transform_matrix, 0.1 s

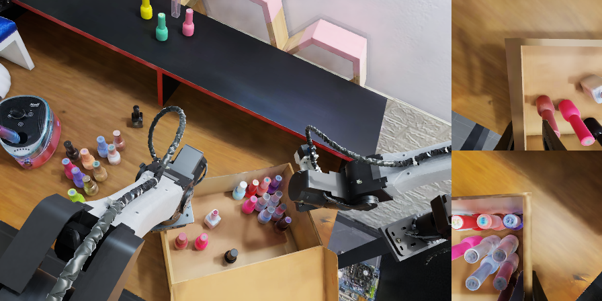R 187 -140 108, 40 -2 -92, -11 -99 -2, 7. L 221 187 104, 9 -1 -100, -12 -99 0, 29. Camera 17 247 815, 41 -31 -86, -35 -92 17
right matrix: 0.912 -0.107 0.397 0.187 -0.107 -0.994 -0.022 -0.140 0.397 -0.022 -0.918 0.108; gripper: 0.007
left matrix: 0.989 -0.117 0.089 0.221 -0.116 -0.993 -0.010 0.187 0.090 -0.001 -0.996 0.104; gripper: 0.029

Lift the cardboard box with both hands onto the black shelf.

right matrix: 0.916 -0.114 0.385 0.185 -0.105 -0.993 -0.045 -0.147 0.387 0.001 -0.922 0.103; gripper: 0.000
left matrix: 0.954 -0.116 0.276 0.203 -0.115 -0.993 -0.021 0.196 0.276 -0.012 -0.961 0.112; gripper: 0.040
